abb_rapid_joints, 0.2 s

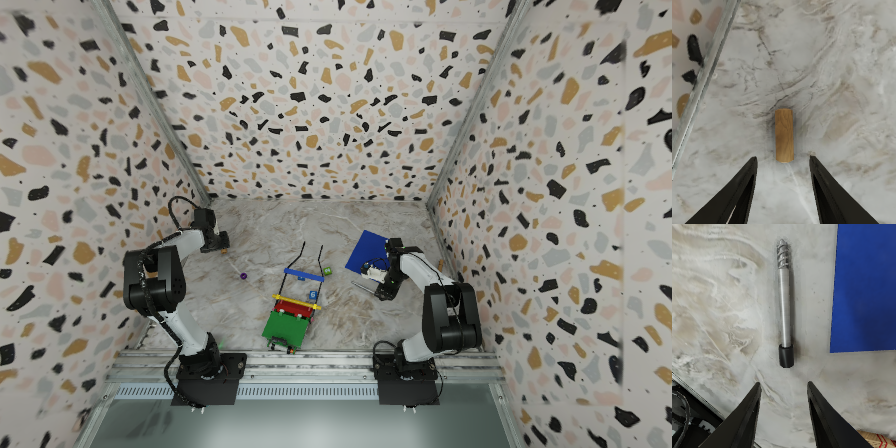R joints 5 87 52 -57 -8 -53, 230 -261 49, -4 12 -99, 85 -52 -10, 47. L joints 10 105 67 -23 -4 -7, 427 396 60, 47 16 -87, 33 -94 0, 53. Camera -133 -52 872, 64 -3 -76, 0 -100 4
T_ROB_R: MoveAbsJ [5.4,86.6,51.7,-56.8,-7.6,-53.4], vmax, fine, tool0;
T_ROB_R: g_MoveTo 47.4;
T_ROB_L: MoveAbsJ [9.7,104.8,67.2,-23.2,-4.4,-7.4], vmax, fine, tool0;
T_ROB_L: g_MoveTo 53.5;

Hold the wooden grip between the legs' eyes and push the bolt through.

T_ROB_R: MoveAbsJ [-2.7,83.3,47.3,-53.2,-18.5,-63.7], vmax, fine, tool0;
T_ROB_R: g_MoveTo 48.2;
T_ROB_L: g_MoveTo 54.0;
